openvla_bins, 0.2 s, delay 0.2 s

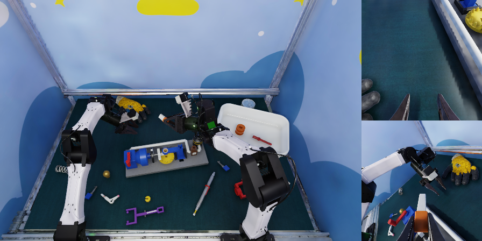R -54 0 853, -91 -11 40, 41 -22 88, 16. L -231 46 1045, 76 43 49, -4 78 -62, 37. Camera 883, 0 -64 -77

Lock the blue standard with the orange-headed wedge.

128 127 127 129 128 128 0 128 128 128 128 128 128 97
